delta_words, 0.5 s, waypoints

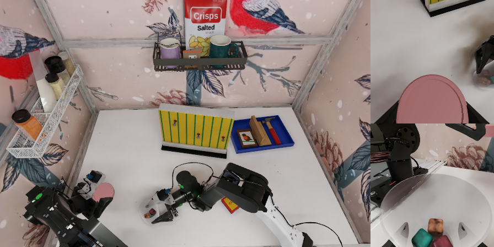R -136 845 271, -88 14 -46, -46 1 89, 64. L -302 748 307, 40 68 61, 83 1 -56, 74. Camera 888, -1 76 65, 100 1 0

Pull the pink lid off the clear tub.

R close 12 L left 1 up 9 away 4 tipaway 1 ccw 1 tipright 2 close 14
